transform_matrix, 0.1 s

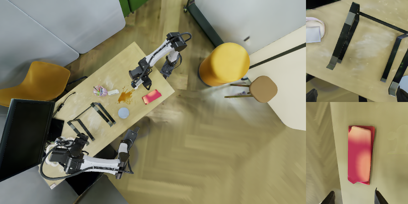R 75 -95 129, -38 45 -81, 73 -40 -56, 45. L 274 442 322, 46 0 -89, -1 -100 -1, 92. Camera -45 27 1145, 2 -4 -100, -88 -48 0
right matrix: 0.571 0.727 -0.382 0.075 0.802 -0.397 0.446 -0.095 0.172 -0.561 -0.810 0.129; gripper: 0.045
left matrix: 0.886 -0.012 0.464 0.274 -0.014 -1.000 0.002 0.442 0.464 -0.008 -0.886 0.322; gripper: 0.092

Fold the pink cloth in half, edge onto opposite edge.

right matrix: 0.561 0.768 -0.309 0.083 0.800 -0.407 0.442 -0.091 0.213 -0.495 -0.842 0.139
